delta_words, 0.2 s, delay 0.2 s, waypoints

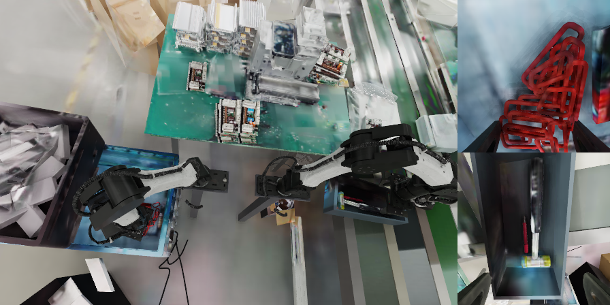R 665 771 192, 6 100 -2, -20 -1 -98, 93. L -185 1069 125, -5 100 1, 29 1 96, 74. Camera 875, 14 91 39, 99 -16 0

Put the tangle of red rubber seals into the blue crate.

R right 0 tipaway 0 close 1 L left 3 down 6 away 5 tipaway 2 tipleft 2 open 15
